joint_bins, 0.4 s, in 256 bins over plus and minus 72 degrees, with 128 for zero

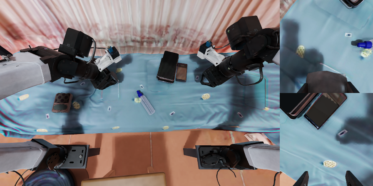R joints 8 86 64 -57 -5 -24, 290 -263 108, 16 11 -98, 53 -85 -1, 58. L joints -23 88 54 -30 18 27, 304 133 91, 27 -45 -85, -82 -57 4, 58. Camera 42 8 559, 38 1 -93, 1 -100 0

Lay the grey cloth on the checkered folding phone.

128 128 128 128 128 128 159 170 110 115 106 144 170 147
